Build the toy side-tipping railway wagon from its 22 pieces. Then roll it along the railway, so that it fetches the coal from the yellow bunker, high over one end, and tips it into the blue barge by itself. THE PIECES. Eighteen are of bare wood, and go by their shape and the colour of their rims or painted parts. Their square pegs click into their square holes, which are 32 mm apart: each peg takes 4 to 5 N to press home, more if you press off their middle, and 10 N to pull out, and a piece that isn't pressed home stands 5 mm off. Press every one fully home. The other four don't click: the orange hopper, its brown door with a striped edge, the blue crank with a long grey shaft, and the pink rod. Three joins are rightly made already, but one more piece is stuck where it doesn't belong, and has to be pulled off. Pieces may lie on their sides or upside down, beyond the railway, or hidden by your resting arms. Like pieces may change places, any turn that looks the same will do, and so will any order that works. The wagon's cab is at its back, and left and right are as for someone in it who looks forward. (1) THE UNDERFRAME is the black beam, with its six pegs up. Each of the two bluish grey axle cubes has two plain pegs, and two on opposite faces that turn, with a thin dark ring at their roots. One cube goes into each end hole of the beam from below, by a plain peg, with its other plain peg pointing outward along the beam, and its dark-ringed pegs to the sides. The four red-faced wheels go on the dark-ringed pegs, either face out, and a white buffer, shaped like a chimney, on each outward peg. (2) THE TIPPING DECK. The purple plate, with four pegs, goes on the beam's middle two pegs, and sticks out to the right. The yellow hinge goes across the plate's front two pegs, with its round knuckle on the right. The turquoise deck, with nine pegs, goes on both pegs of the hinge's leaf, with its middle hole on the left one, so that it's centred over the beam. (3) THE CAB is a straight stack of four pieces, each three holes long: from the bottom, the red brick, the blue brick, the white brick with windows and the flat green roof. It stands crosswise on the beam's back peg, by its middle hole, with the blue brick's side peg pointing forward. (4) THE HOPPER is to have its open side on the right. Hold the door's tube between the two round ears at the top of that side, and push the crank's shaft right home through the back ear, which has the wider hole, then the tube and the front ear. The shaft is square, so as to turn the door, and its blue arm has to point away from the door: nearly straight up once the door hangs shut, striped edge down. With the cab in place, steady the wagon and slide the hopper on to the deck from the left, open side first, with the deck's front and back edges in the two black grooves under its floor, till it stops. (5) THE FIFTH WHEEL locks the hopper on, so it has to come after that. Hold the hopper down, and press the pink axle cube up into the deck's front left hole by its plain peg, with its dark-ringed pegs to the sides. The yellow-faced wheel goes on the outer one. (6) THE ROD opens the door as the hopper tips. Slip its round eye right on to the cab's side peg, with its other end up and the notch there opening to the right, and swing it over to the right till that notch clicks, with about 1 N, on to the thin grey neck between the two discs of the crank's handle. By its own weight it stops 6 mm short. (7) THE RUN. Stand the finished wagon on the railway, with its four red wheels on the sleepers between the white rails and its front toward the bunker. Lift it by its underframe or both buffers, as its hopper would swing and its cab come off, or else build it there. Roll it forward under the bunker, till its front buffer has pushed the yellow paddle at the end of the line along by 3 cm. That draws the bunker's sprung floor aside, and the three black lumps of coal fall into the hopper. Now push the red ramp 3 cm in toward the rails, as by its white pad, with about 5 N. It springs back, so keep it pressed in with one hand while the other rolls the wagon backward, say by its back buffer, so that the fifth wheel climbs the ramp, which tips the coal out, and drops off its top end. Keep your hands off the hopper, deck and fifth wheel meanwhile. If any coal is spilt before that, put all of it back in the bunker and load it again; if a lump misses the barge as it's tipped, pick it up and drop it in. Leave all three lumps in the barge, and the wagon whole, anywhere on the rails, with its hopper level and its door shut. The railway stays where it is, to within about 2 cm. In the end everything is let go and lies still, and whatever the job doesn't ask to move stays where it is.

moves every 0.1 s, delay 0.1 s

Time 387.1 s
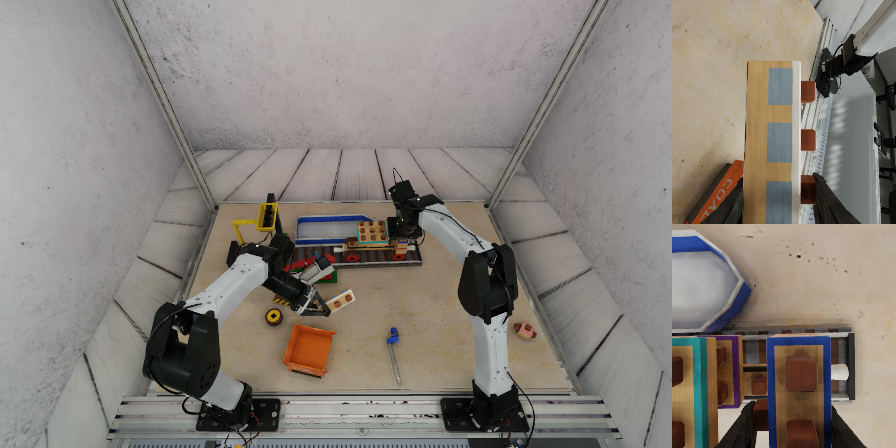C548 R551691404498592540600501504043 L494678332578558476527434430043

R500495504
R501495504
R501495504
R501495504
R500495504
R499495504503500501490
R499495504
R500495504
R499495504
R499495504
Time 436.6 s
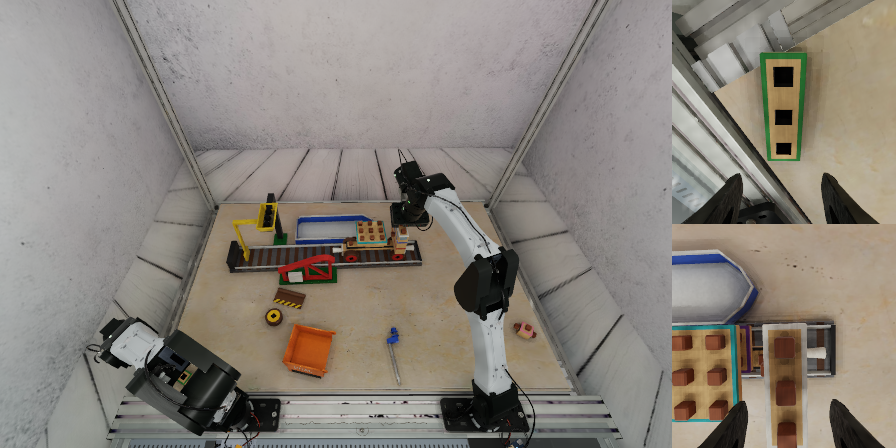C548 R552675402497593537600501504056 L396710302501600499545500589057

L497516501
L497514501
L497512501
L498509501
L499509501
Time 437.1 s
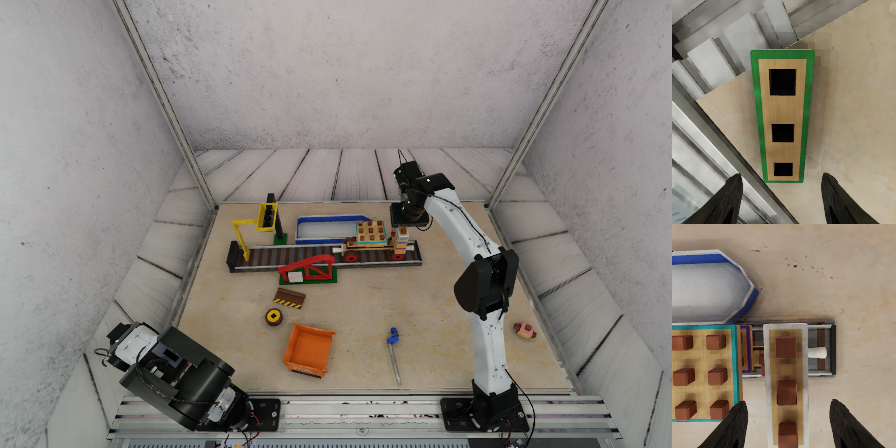C548 R552675402497593537600502504056 L396715302501600499545500589057

L500510500
L501511499
L500508499
L500505500
L500503500
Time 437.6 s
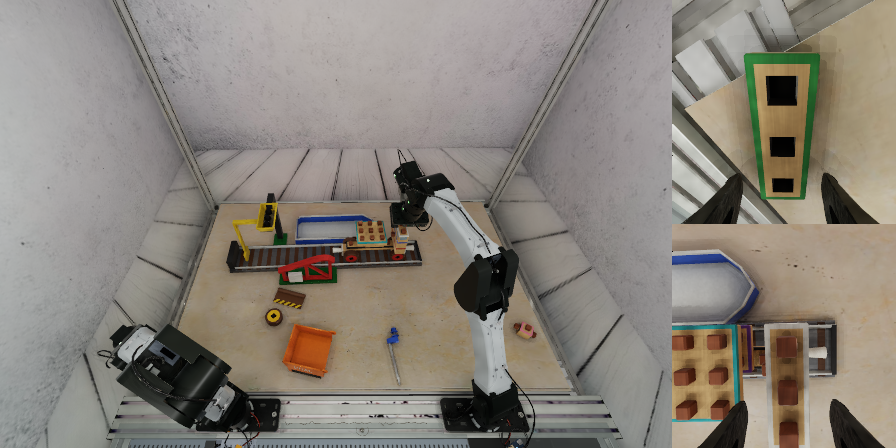C548 R552675402497593537600502504056 L396718302500600499545500589057

L501502499
L502502499
L502502499
L502502499
L502502499
L502502499
L502502499
L502502499
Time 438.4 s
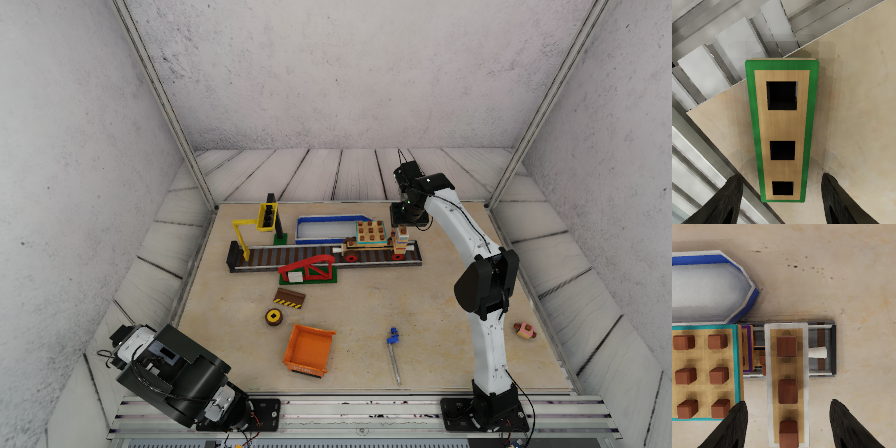C548 R552675402497593537600502504056 L395718303500600500545500589057

L502502499
hold
hold
hold
hold
L500500500500500500460
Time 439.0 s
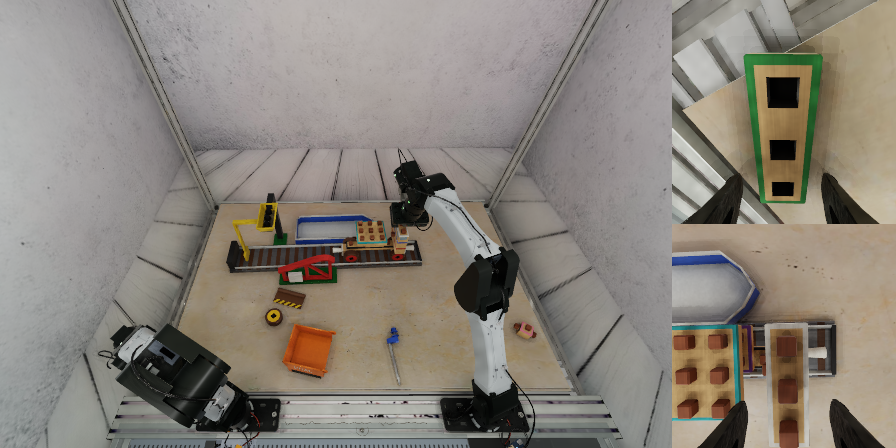C548 R552675402497593537600502504056 L396719302500600499545500589057

L500500500500500500460
L500500500500500500461
L500500499500500500470
L500500499500500500470
L500500499500500500470
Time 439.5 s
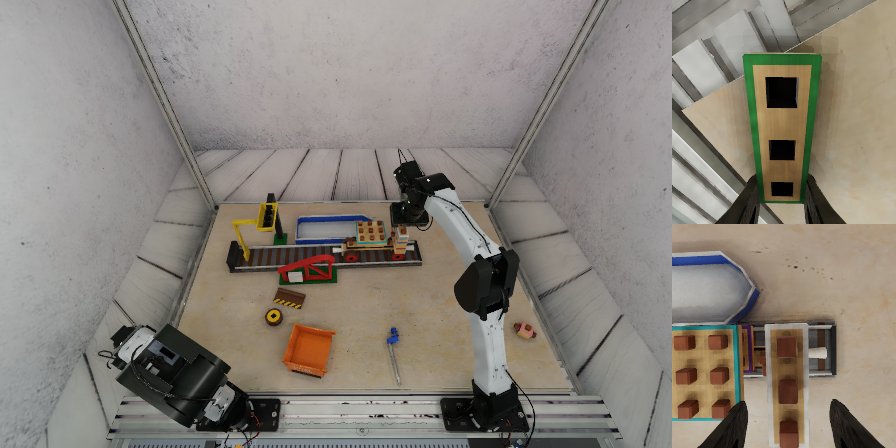C548 R552675402497593537600502504056 L396719303500600500545500589030

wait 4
R500497500 L500497500
R500494500 L500493500
R499482496500501502500 L499485500
R497471492500502505500 L498477501
R491466482498504512500 L494473511503504503490
R486468472494505518500 L491473521506508506490
R477480462488508525500 L491482542513516509490
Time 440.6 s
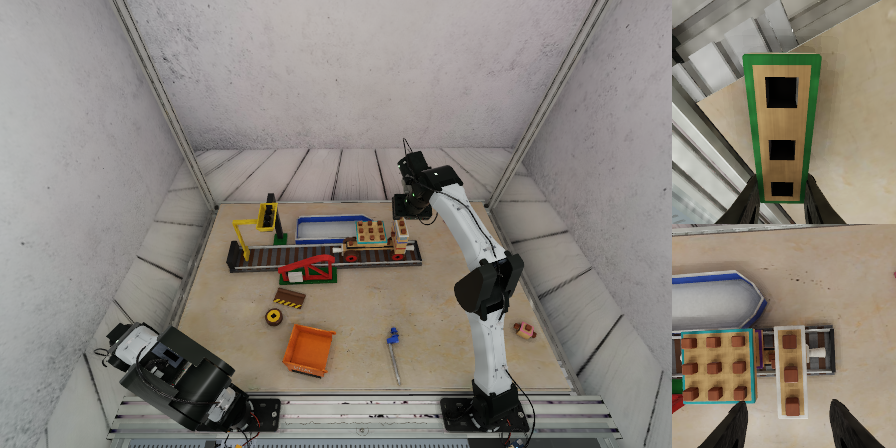C548 R551665401493591541600507501056 L395714303499600500545500589030

R469483459485511531500 L492490560518524512490
R462493458479513535500 L495493579524530514490
R456504458474514537500 L498494590528533516490
R454510460469514538500 L508492594531535516490
R454511460467514538500 L515489595533536515490
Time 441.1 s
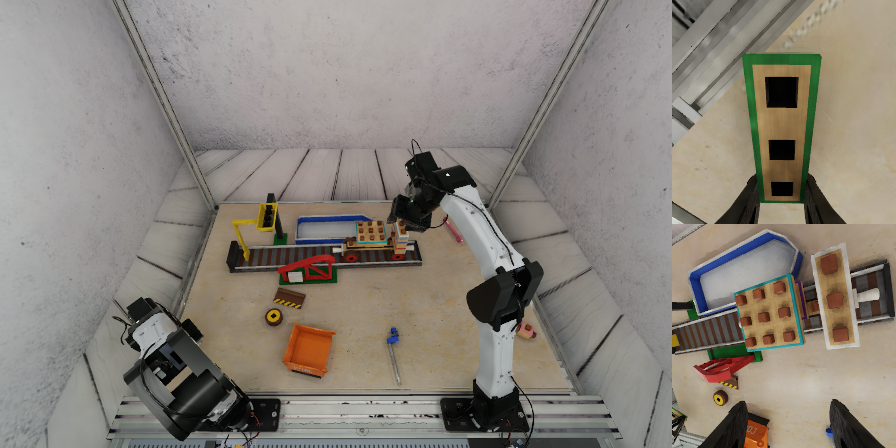C548 R541661386466590526590539482056 L396713325491597522571491570030

R456501460466515537500 L525482592534537514490
R459493459466515536500 L533476591535538514490
R462486459465514534500 L544469586536538513490
R465484458463513533500 L552465580537539512490
R469483460463511530500 L561461570537539510490
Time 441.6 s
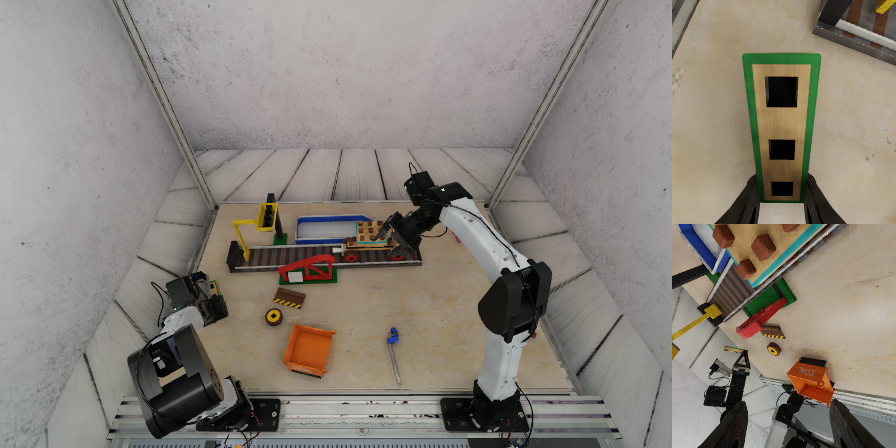C548 R529665370436577501563554444056 L410711354498582556595485526030

R473483462463509528500 L567457563538539509490
R479483471470506523500 L574453552538539508490
R484483478476504519500 L579450543539539507490
R488485487485502513500 L583448530539539505490
R492488492491500510500 L585446520539538504490
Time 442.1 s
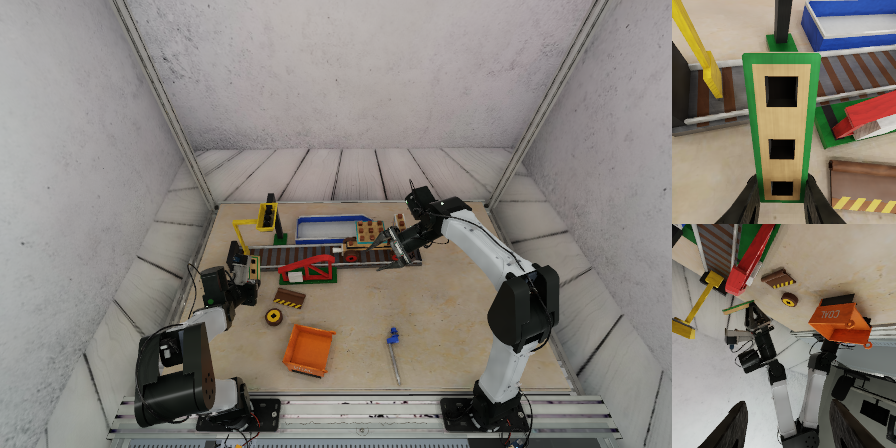C548 R522662359418556486543543420056 L438702370526558577596491474030

R494490494495499507500 L585445507539538503490
R496493495496499505500 L586443498539538502490
R496494495496499504500 L583443486539537500490
R497495495496499504500 L582444477539537499490
R497495495496498504500 L577446467539536498490
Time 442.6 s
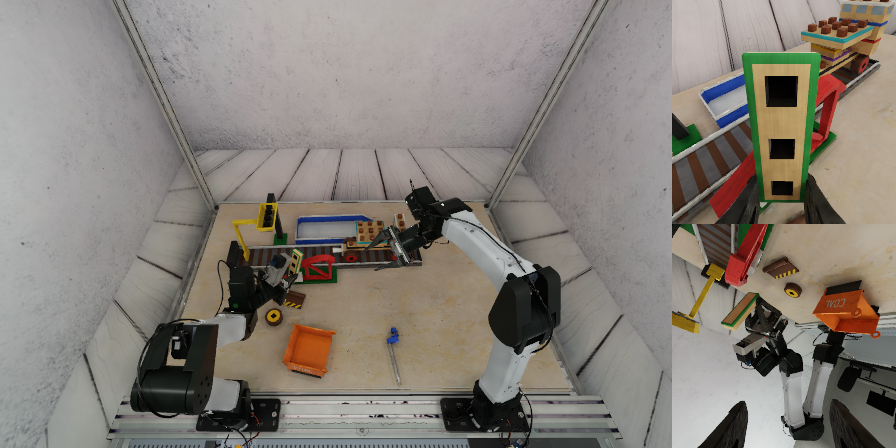C548 R521661359416553486540542418056 L470690369561531573574509434030

R497495495497498504500 L573447460538535497490
R497495495497498504500 L564452464534529496490
R497495495497498504500 L557456470530524495490
R497495495497498504500 L548466486523516496490
R497495495497498504500 L544471500518510496490
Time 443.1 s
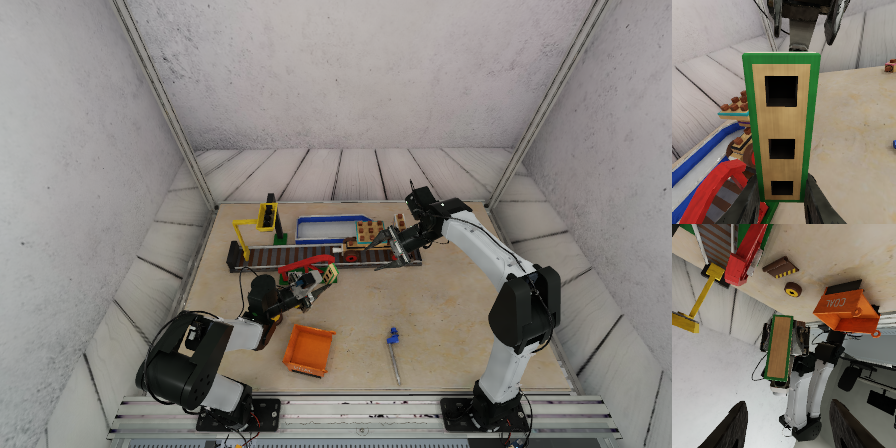C548 R521661359416553486540541418056 L495680356586510551546530416031

R497495495497498504500 L539472512515505496490
R497496495497498504500 L536473517513502496490
R498496496497499503500 L527476515511500496490
R498498497497499502500 L521479512509499496490
R499499497 L513481508508499497490
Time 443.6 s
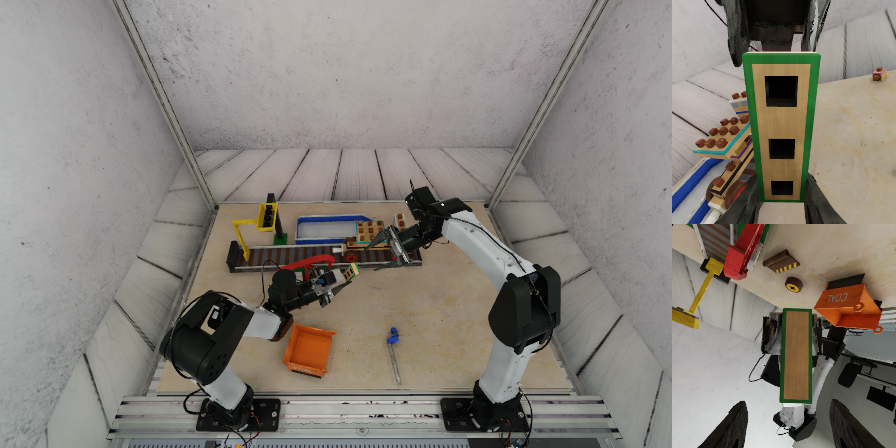C548 R520660358415550485540542418056 L509677359589506544540536415031

R499499497 L509481505508500497490
R499500498 L507481503508500497490
R499500498 L507482502508501497490
R499500498 L507482502508501497490
R499500498 L507482501507501497490
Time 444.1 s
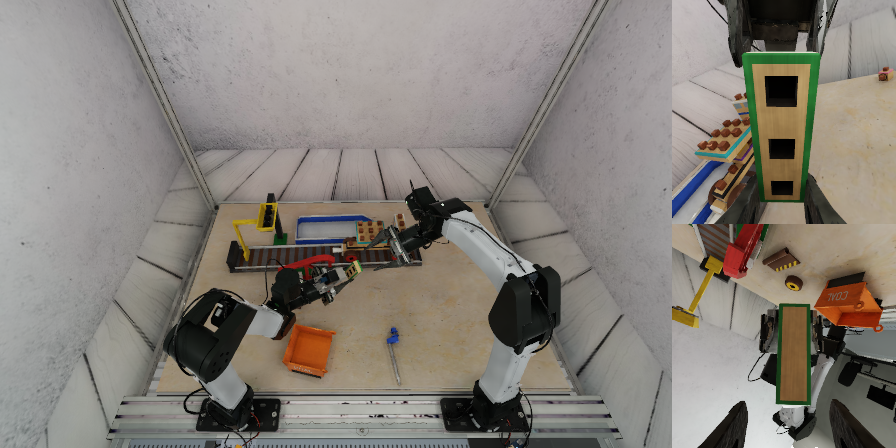C548 R520659358415550484539541418056 L510677360589505546541536416031

R499500498 L507482501507501497490
L508482501507501497490
R499500498 L508482501507502497490
L508482501507502497490
L507482501507502497490
L507482501507502497490
L507482501507502497490
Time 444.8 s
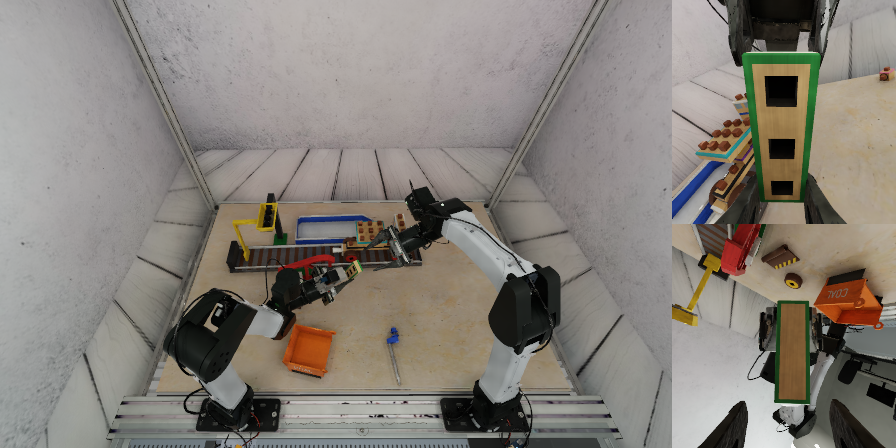C548 R520659358414549483539541418056 L510677360589505546541536417031

L507482501507502497490
L507483501507502497490
L506485500507501497490
L504489499505501498490
L503493499503501498490
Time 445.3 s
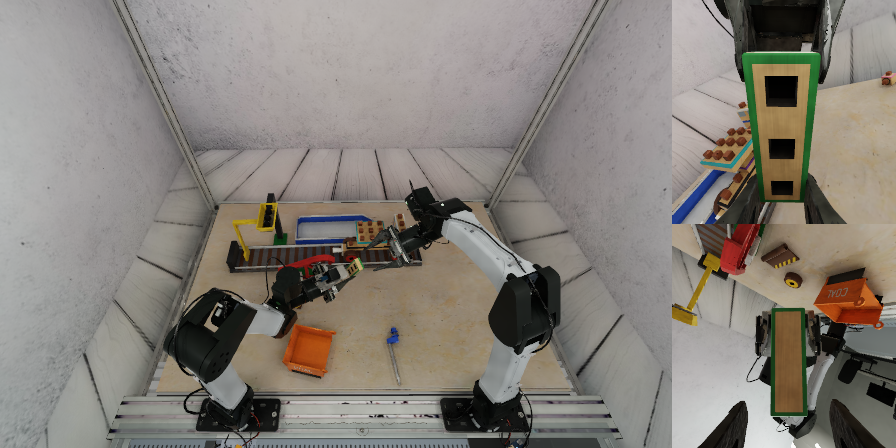C548 R520659357414549483539541418056 L511674361589502546541539418031

L503495499503501499490
L503495499503501499490
L502495500
R500502501 L503495499
L503495499
L502495500
L502495500
L502495500
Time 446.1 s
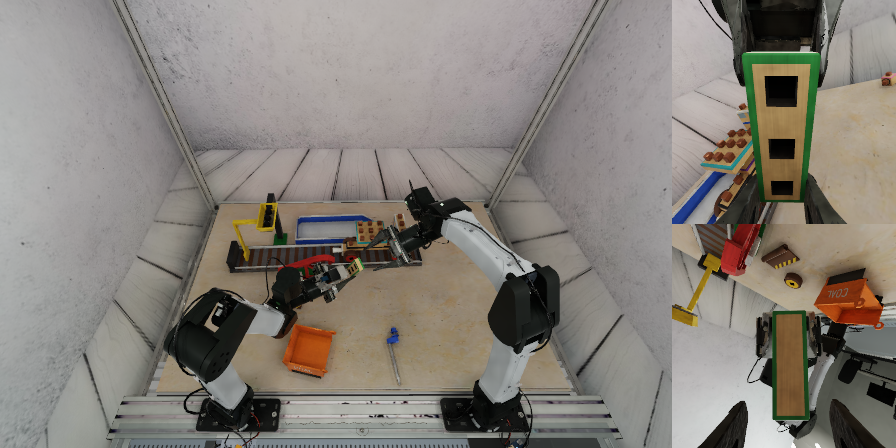C548 R520659358414549483539541418056 L511674360589502546541539418031

L502495500
L502494500
L502494500
L502494499
L502494499
L502495499
L502495499
L502495499
L502495499
L502495499
L502495499
L501496500
L500497500
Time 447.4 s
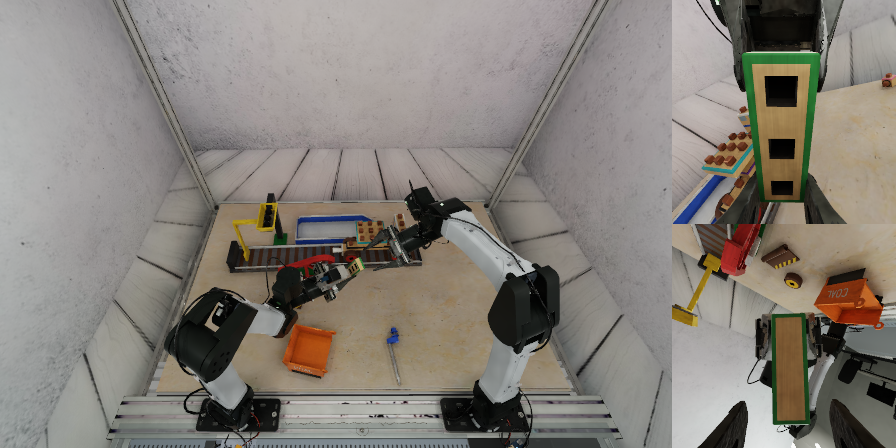C548 R520659358414549483539541418056 L511673360589501545541540418031

L500498500
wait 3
R493504498
R488508497
R484510495
R489509497
R491506500
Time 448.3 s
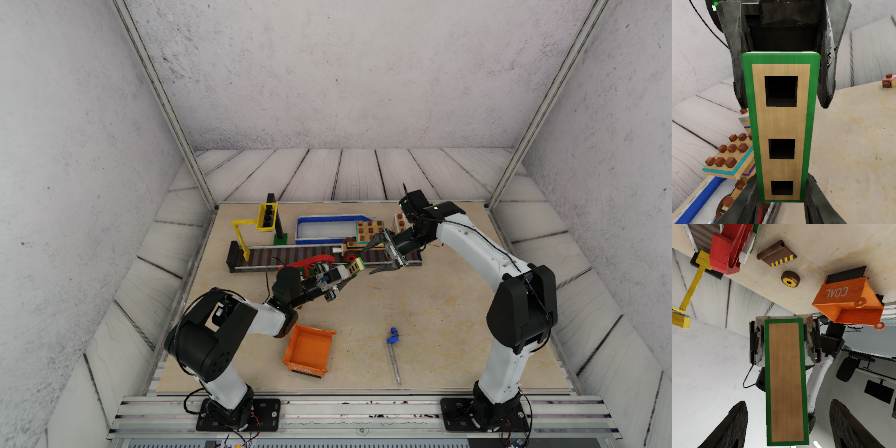C548 R516661356415549481541540418056 L511673360589500545541541418031

R493504502
R493505500
R492505499
R493505499502501500500
R493505500
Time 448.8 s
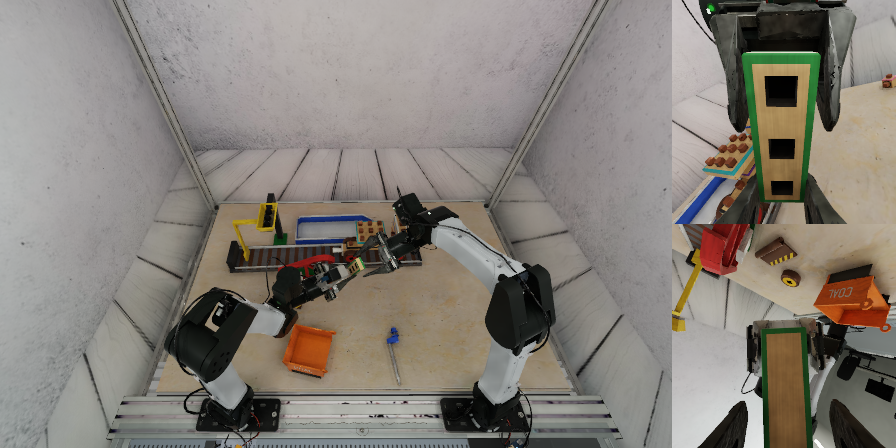C548 R513663356414548481541539418056 L511673360589500545541541418031

R495504500
R497502500
hold
hold
hold
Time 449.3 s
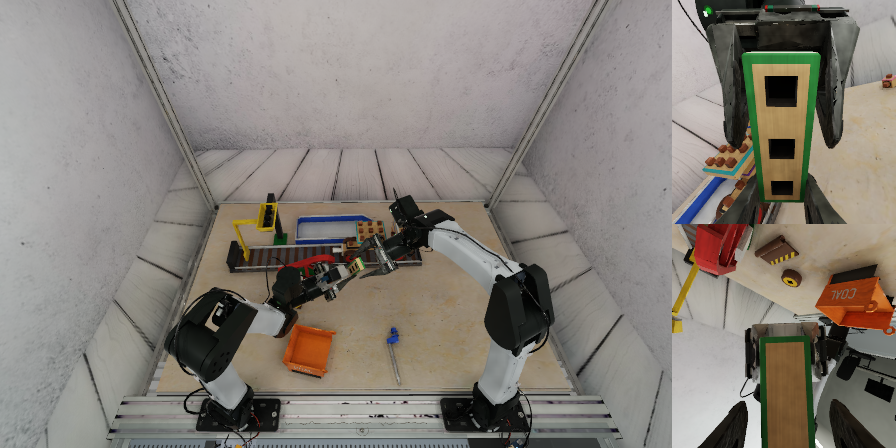C548 R511665355414547481541540418056 L511673360589500545541541419031

hold
hold
R501496500502501499460
R501495500502501500460
R500496500501500500461
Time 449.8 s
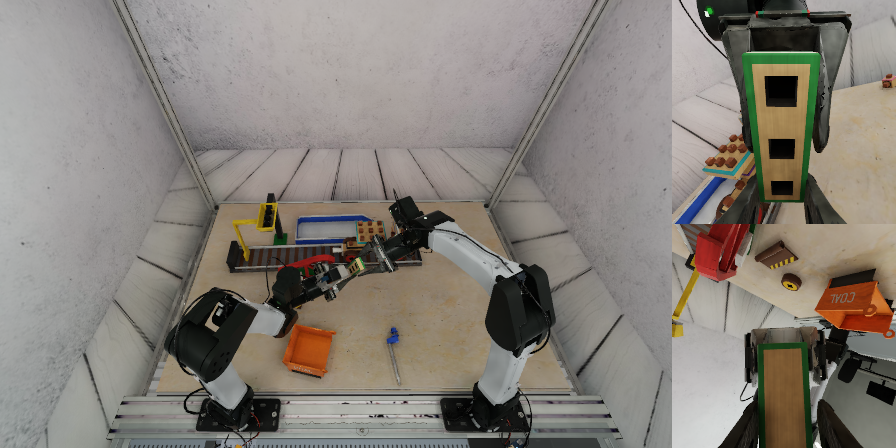C548 R511666356414549482540540418035 L512673360589500545541541418031

R500497500500500500471
R500497500500500500471
R500497500500500500471
R500498500
R500497500
R500497500
R500497500
R500498500
R500497500
R500498500
R500498500
R500498500
R500498500
R500498500
R500497500
R500498499
R500498500
R500498500
R500498499
R500498500
R501498500
R500498500
R500498500
R500498499
R501498500 L500500500500500500523
R500498499 L500500500500500500523
R500498499 L500500500500500500520
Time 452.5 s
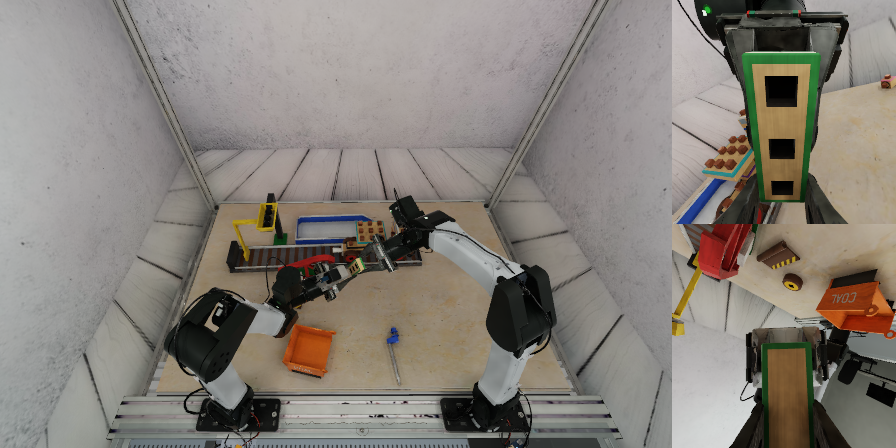C548 R511665356415549482540540418031 L512672360589500545541541419042

R500498500
R500497500 L501501499
R500497500 L501501498
R500497500 L501501498
R500497500 L501501498
R500497500 L501501498
R500497500 L501501498
R500497500 L501501498
R500497500
R500497500
R500497501
R500497501
R500498501
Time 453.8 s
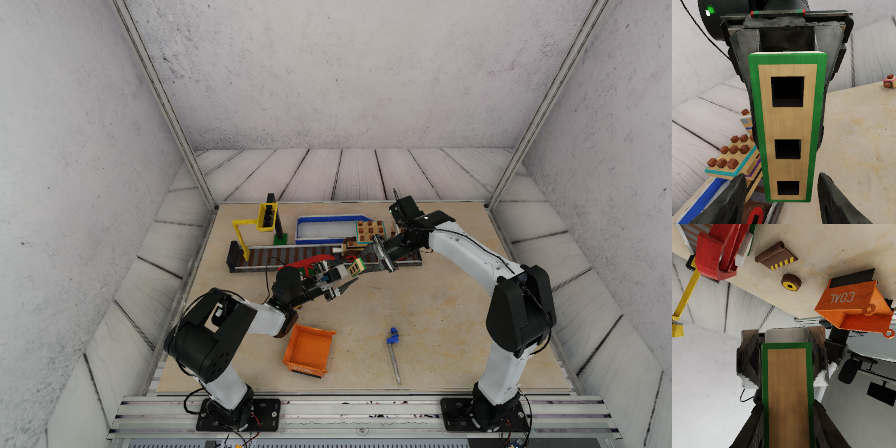C548 R511665355415549482540540417031 L511672361589500545542541419052

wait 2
R500499500 L497501499
L494501498
L487502494
L481502490
R501496504505500500490 L479503493498498502500
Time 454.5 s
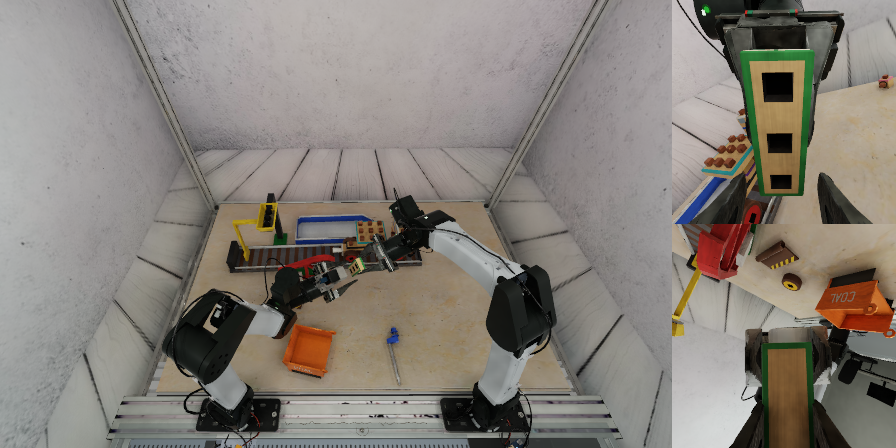C548 R511665355415549482540540417031 L510673359590500544540541418052

R503494508509499498490 L483503496497498503500
R507490519520499494490 L493510504493497509500
R512487528529498491490 L500522511488496514500
R518492538536497485490 L506530514484495520500
R524499544540496479490 L508531516483494523500
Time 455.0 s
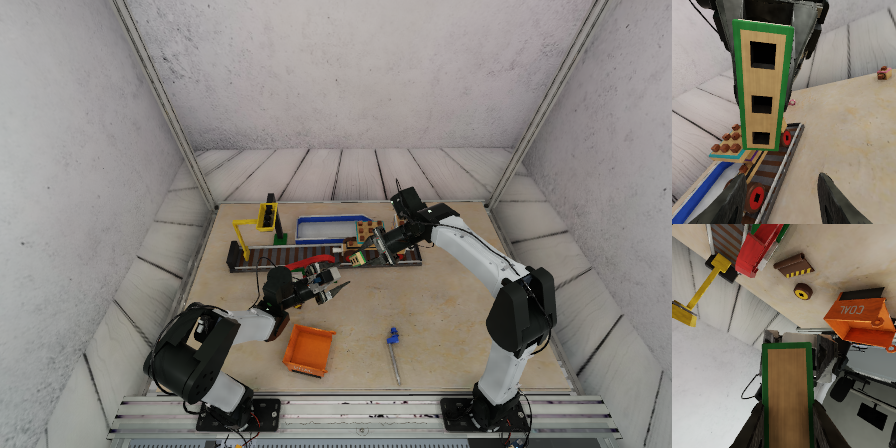C548 R512660360417555491543553427031 L506673359588508546540540417052

R531507552541495474490 L506532508483494527500
R535517556539494470490 L503534501482495530500
R539524558536493465490 L496534491482496533500
R542526557534492462490 L490533484483497534500
R547520555532491460490 L482530475483499536500
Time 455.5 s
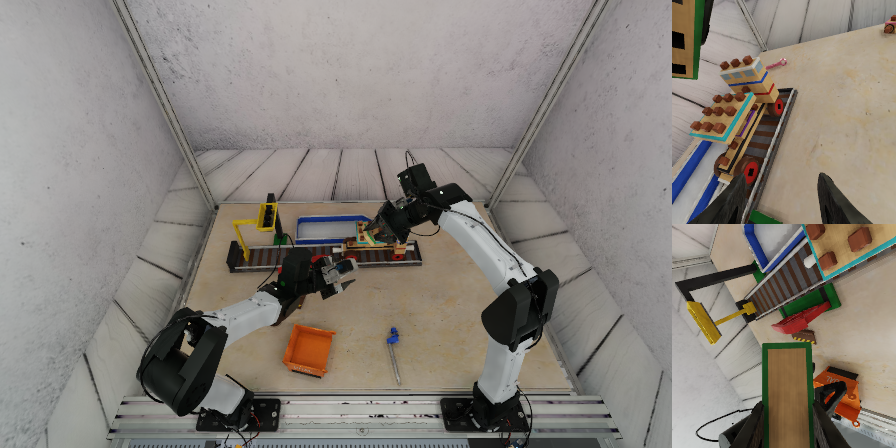C548 R522655378435573521563568463031 L510679362579540546532537413052

R551514553531490458490 L477527468483501537500
R555512552528490455490 L469520461484503538500
R557513550525490453490 L464515455484505539500
R554522546519491454490 L455510447485507540500
R552529543514492455490 L449505442484509541500
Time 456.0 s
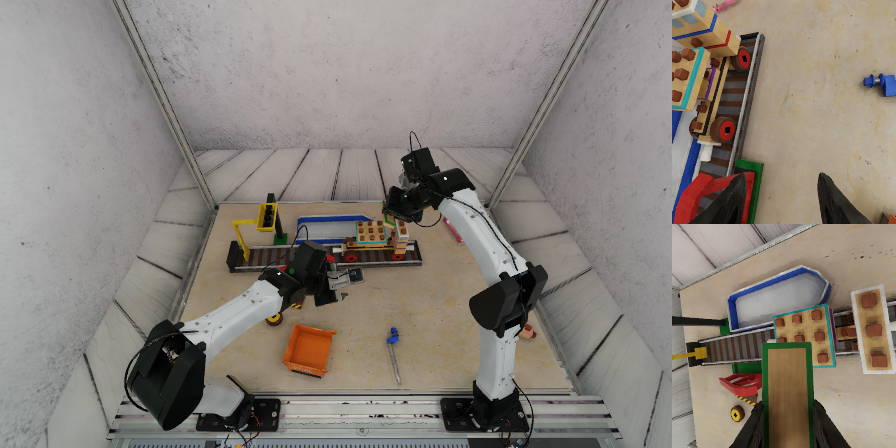C548 R538653395467582546591540494031 L504682352558574535515533407052

R542536535509494463490 L445507442483511542500
R533539529505495471490 L444510444481513543500
R521536522503497481490 L450523453480513541500
R514532517502499488490 L456535461478513540500
R508523515503500493490 L465542472481510533500
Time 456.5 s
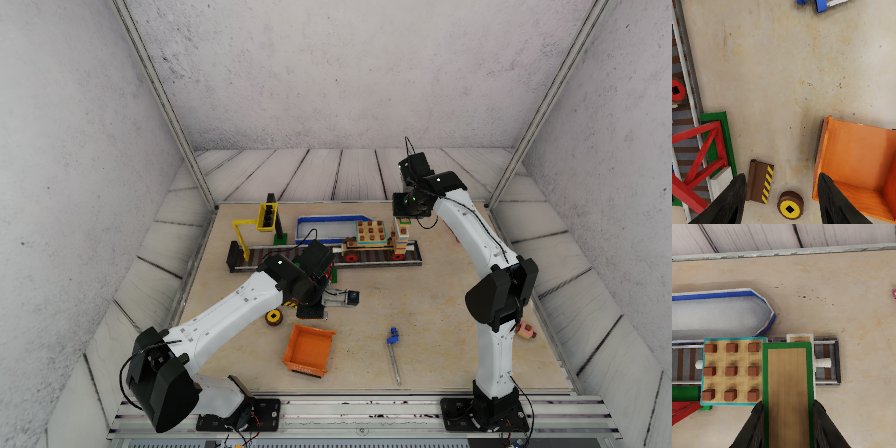C548 R549662402492585552600507504031 L490682335524596516489519402052

R506515513503501495490 L473539480485508525500
R506507512504501496490 L482527487492505515500
R505504511504501497490 L486522489494503510500
R505505510503501497490 L489516491496502507500
R505506508502501497490 L492511493496502506500
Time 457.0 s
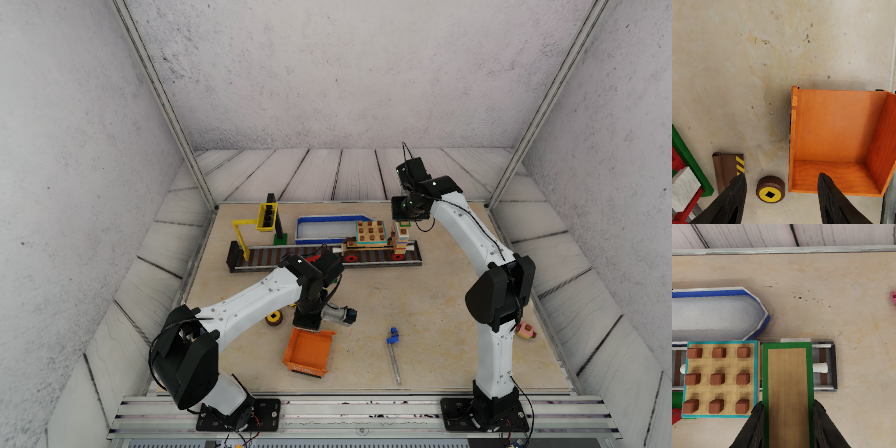C548 R550666404494585552600504505031 L484693331504600503480504402052

R505506508502501497490 L493508494497501505500
R505506508501501497490 L493507493496501505500
R505506508501501497490 L493507493496501505500
R505506507502501498490 L492508492496501506500
R505506508502501498490 L492508492496501506500
R505506508501501497490 L492508492496501506500
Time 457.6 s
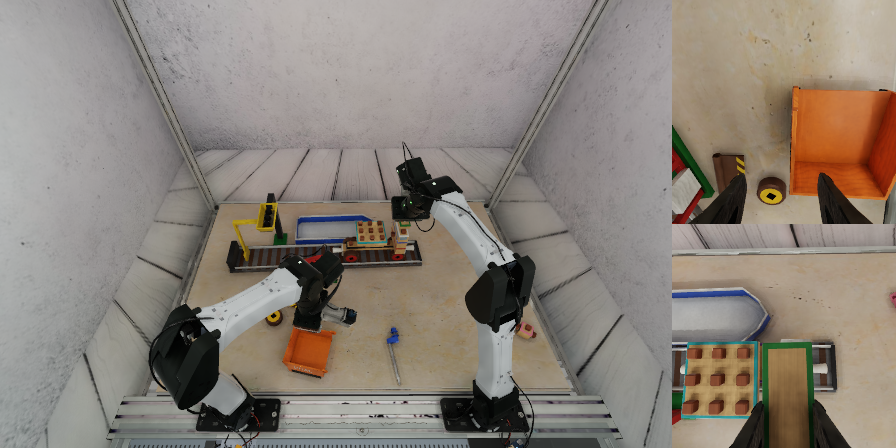C548 R550666404494585553600503505031 L484694331504600504479505402052

R505505507501501497490 L492508492496501506500
R505505507502501498490 L492507492496501505500
R505505507502501498490 L493506493496501505500
R505505507501501498490 L494505494496501504500
R505505507501501497490 L495505494497500504500
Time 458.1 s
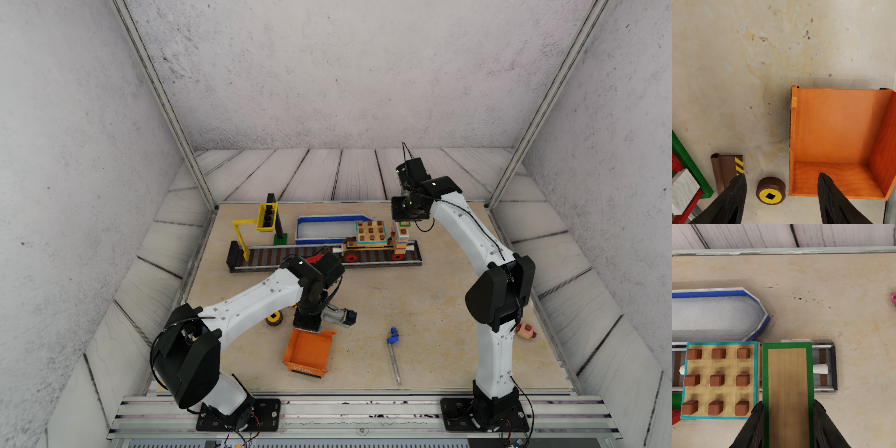C548 R550666404494585553600503505031 L484694331503600503479504402052

R505505507501501497490 L495504494497500504500
R505505507501501497490 L495504494497500503500
R505505507501501498490 L495504494497500503500
R505505507501501498490 L494504495497500503500
R505505507 L494504494497500503500
R505505507 L494504494497500503500
R504505507 L495504494497500503500
R503505506 L495503495497500503500
R501505505 L495503495497500503500
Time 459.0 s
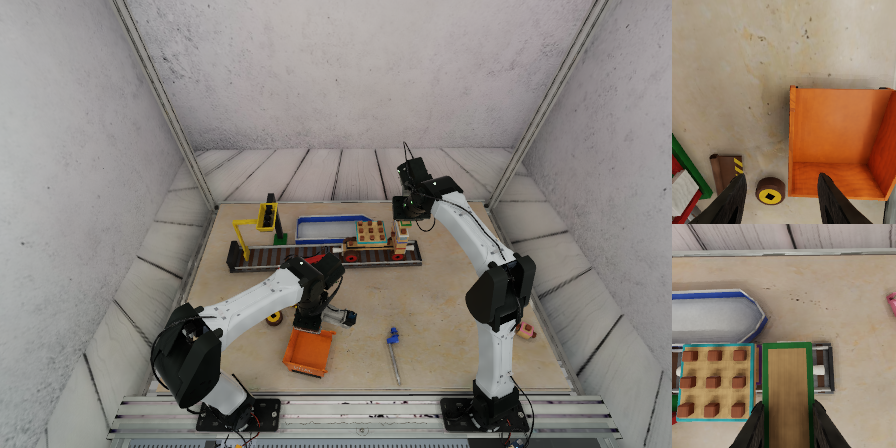C548 R551666404495585553600502505031 L484695331503600503479504402052

R500505504 L495503495497500503500
R500505504 L495503495497500503500
R500506504 L495503495497500503500
R500506503 L495503495497500503500
R500506503 L496503496497500503500
R500506503 L497502497
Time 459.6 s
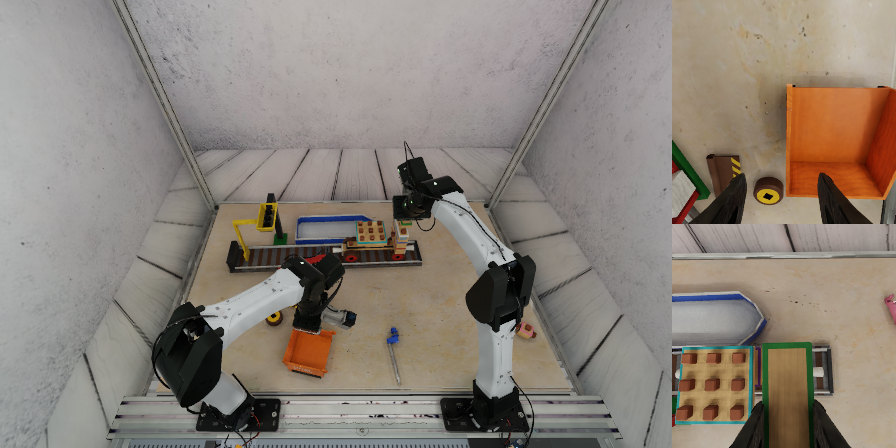C548 R551665405496584554600502505031 L483695330501600502478502402052

R500506502 L498500498
R500506502
R500506502
R500506502
R500507502
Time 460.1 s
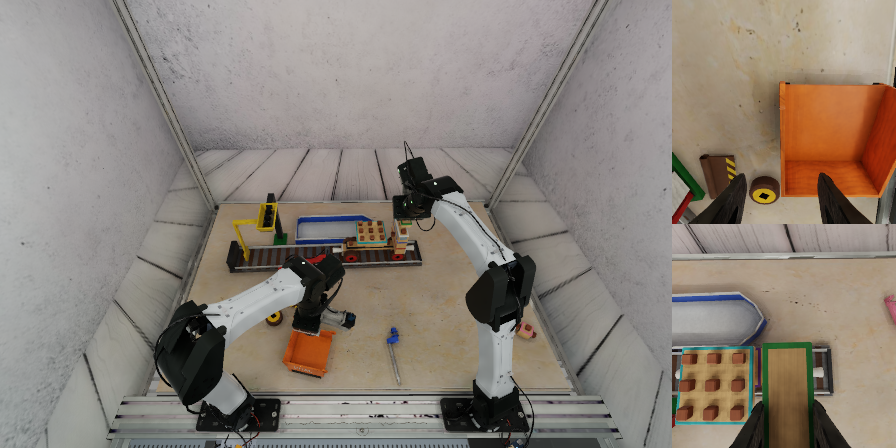C548 R551665405496584554600502505031 L482696329499600500478500402052

R500511502
R501514502
R501516501
R501515500
R501511501
R501509501
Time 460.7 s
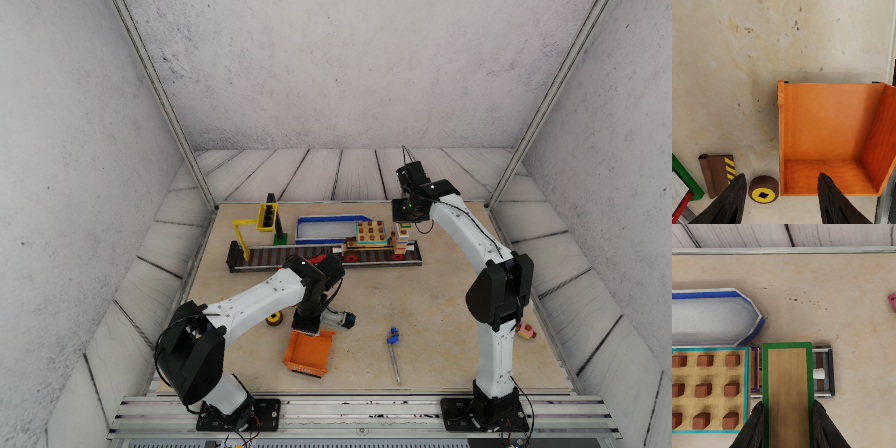C548 R551670406496585553600502504031 L482696329499600500478499402052

R501506500
R501505500
R501502499
hold
R501498498
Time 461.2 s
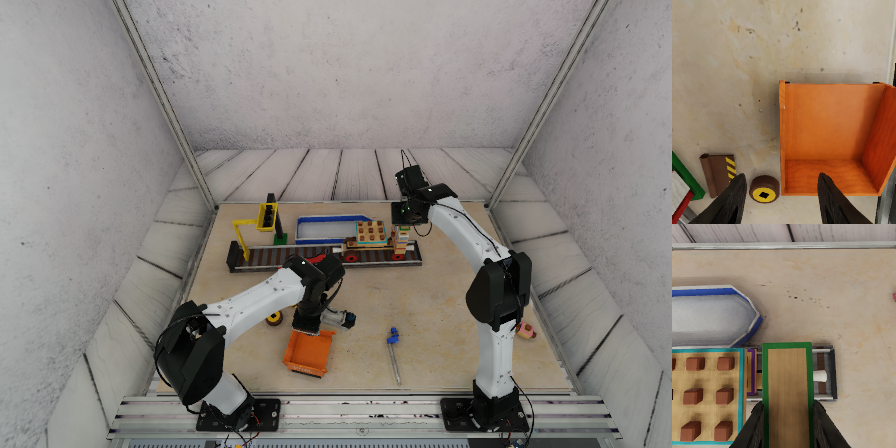C548 R551673406497585553600501504031 L482696329499600500478500402052

R501498498
R501498497
R501497497
R501497497
R502497497
R502497497
R501497497
R501496497
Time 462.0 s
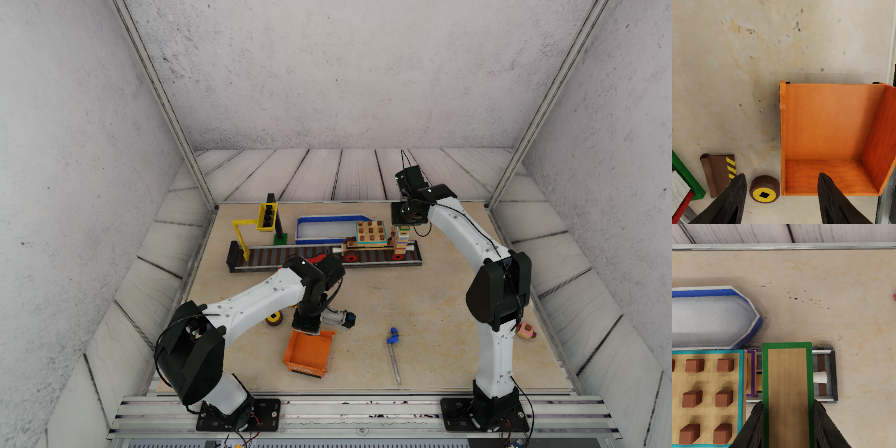C548 R551673406497585553600501504031 L482696330499600500478500402052

R501497497
R501497497
R501497497
R501497497
R501496497
R501496497
R501497497
R501497497
R501497497
R501497497
R501497497
R501497497
R501497498
R501497498
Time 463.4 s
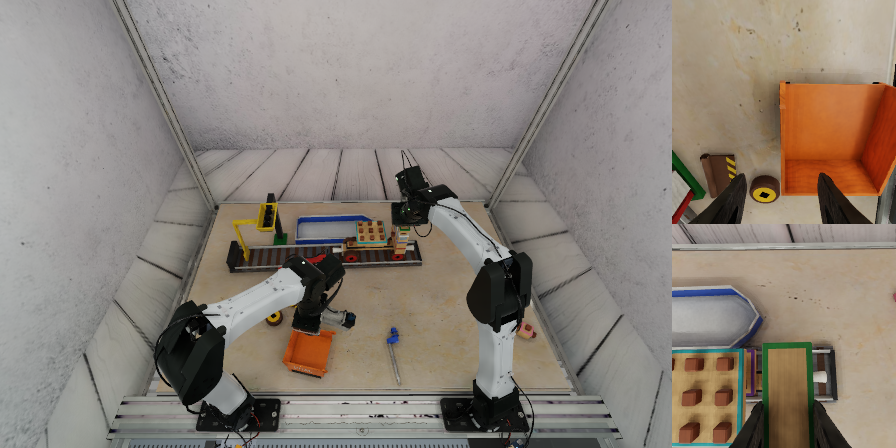C548 R552673406496585553600501504031 L482696329499600500478500402052

R501497498
R500502495498500499490
R499506493497500499490
R498510491495499499490
R499512490495499499490
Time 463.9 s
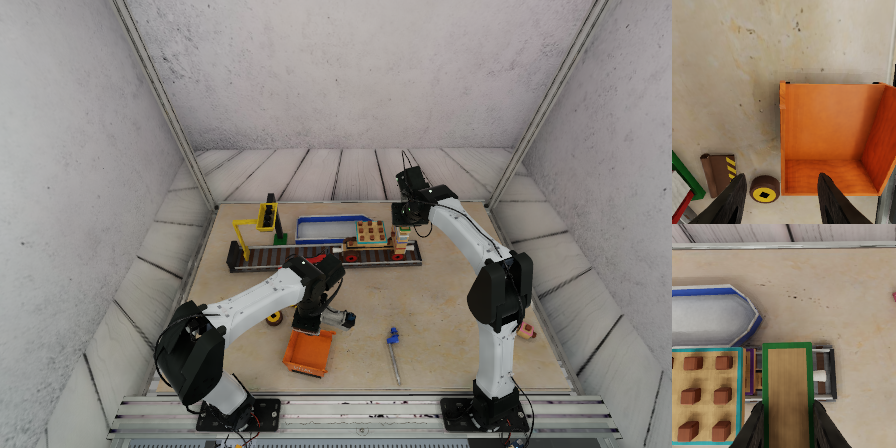C548 R552674406497585553600501504031 L482696329499600500478500402052

R499512491495499499490
R499513489494499499490
R499513487492499498490
R500516485491499498490
R501517484490499498490
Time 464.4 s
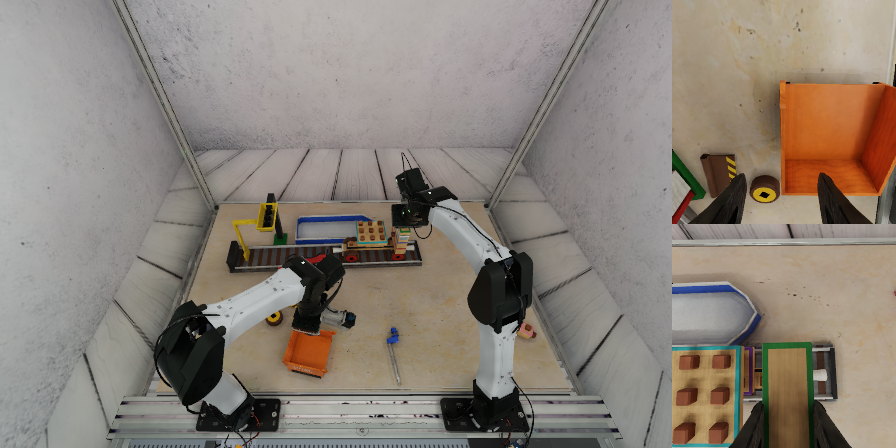C548 R552675405497585553600501504031 L482696330499600500478500402052

R501517484490499498490
R501517484490499498490
R500516485491499498490
R500516485491499498490
R500515486491499498490
R500515486491499498490
R500515486491499498490
R500515486491499498490
R500515486491499498490
R500515486491499498490
R501515487492499498490
R501515488492499498490
R501515489493499498490
R501515489493499498490
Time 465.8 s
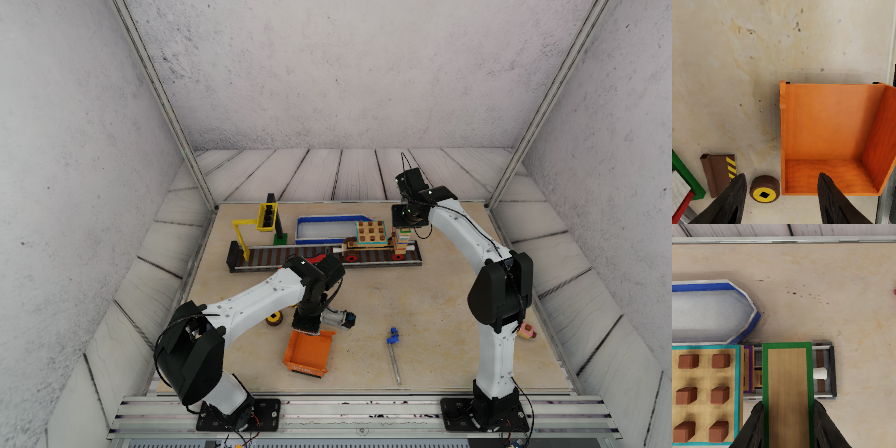C548 R552675405497585552600501504031 L482696330499600500478500402052

R501510494496500499490
R500504498500500500490
R502521490493500498490
R504537481486499497490
R507550472480499495490
R509563463475499493490
R511571456470499492490
R513579449466499491490
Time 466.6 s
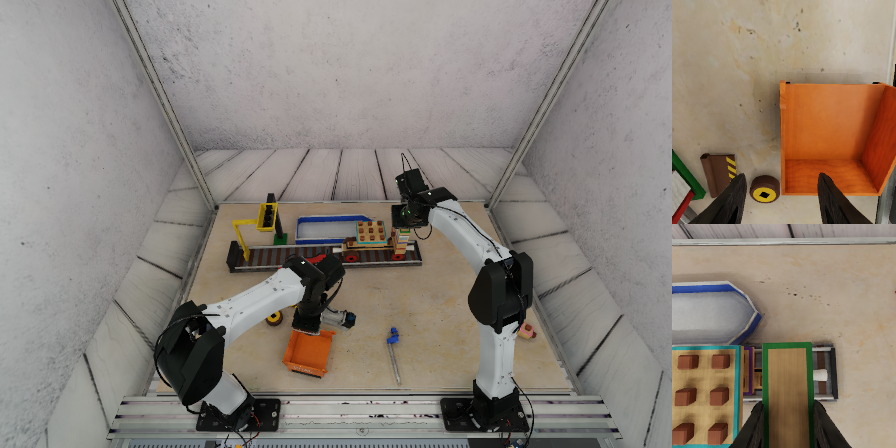C548 R552675405497585553600501504031 L482696330499600500478500402052

R516583443463498489490
R519589438460498487490
R518591435458498488490
R518595433456499488490
R518600426452499488490
